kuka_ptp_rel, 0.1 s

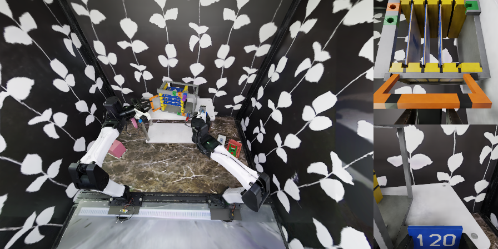R joints 42 77 73 -2 52 5, 380 -148 392, 98 -19 -8, -19 -98 0, 49. L joints -3 88 84 2 54 90, 424 158 428, 56 -83 0, -1 -1 -100, 32. Camera -125 -57 908, 64 0 -77, 2 -100 2

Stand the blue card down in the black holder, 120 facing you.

R: PTP_REL {A1 -0.01, A2 -0.07, A3 -0.66, A4 0.56, A5 -0.01, A6 0.00}
R: GRIP(7.0)
L: GRIP(30.9)
